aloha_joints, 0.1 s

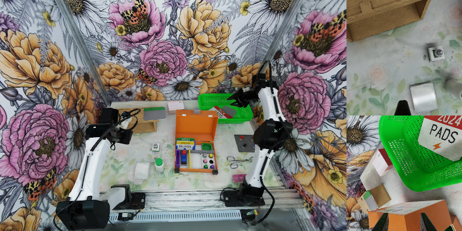R joints -12 122 129 -76 -35 34, 486 -304 250, 42 50 -75, -47 -58 -66, 37. L joints 1 64 69 -68 7 15, 253 291 235, 46 -12 -88, -25 -97 0, 0. Camera -155 65 881, 65 -2 -76, -2 -100 0
[0.025, 1.110, 1.206, -1.193, 0.130, 0.258, 0.00, -0.215, 2.129, 2.256, -1.320, -0.611, 0.591, 0.39]

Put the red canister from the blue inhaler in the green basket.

[0.025, 1.110, 1.206, -1.193, 0.130, 0.258, 0.00, -0.145, 2.030, 2.164, -1.360, -0.524, 0.550, 0.40]
